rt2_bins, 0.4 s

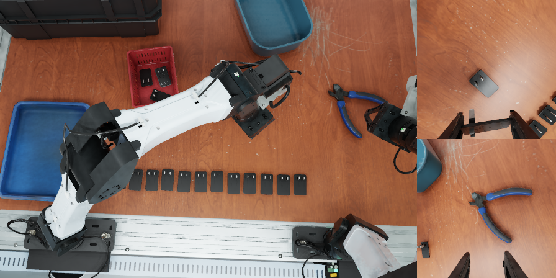R 270 -366 129, 56 12 -82, -27 -91 -31, 38. L 274 -101 76, 12 -26 -96, -77 -64 7, 50. Camera 8 4 855, 26 -1 -96, 4 -100 2

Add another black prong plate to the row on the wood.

0 127 166 126 179 124 151 152 127 130 137 87 124 88 138
